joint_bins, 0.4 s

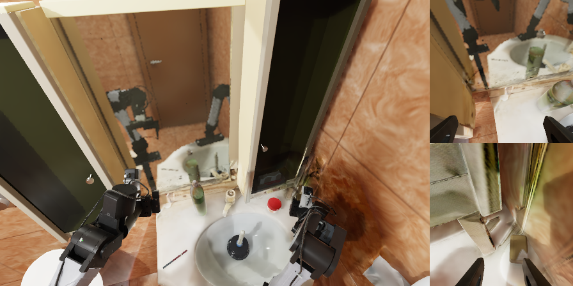R joints -41 106 37 40 -26 -14, 377 -452 59, 88 -17 -44, -20 -98 -2, 42. L joints -23 53 67 -48 -19 -13, 280 176 316, 84 1 -54, 0 -100 -1, 92. Camera -69 -60 895, 71 -1 -71, -3 -100 -1

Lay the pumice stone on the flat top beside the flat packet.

125 136 136 128 125 127 114 128 128 128 128 128 128 255
